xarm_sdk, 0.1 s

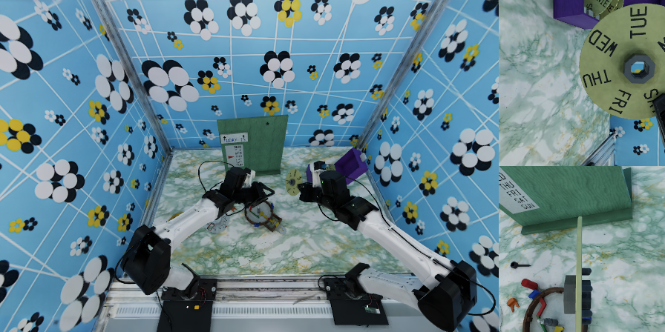R 312 -124 230, 72 41 -56, 19 -89 -41, 2. L 290 2 207, 30 -82 -49, 0 -51 86, 44. Camera -129 66 893, 64 1 -77, 0 -100 -2
right.set_servo_cartesian([311.8, -124.2, 230.4, -143.9, -46.2, -16.1])
right.set_gripper_position(19)
left.set_servo_cartesian([290.1, 2.1, 206.9, 119.6, -8.7, 15.4])
left.set_gripper_position(399)

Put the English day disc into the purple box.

right.set_servo_cartesian([342.0, -148.7, 226.3, -156.1, -47.3, -14.2])
right.set_gripper_position(0)
left.set_servo_cartesian([291.3, 2.6, 207.4, 119.4, -8.8, 15.5])
left.set_gripper_position(402)
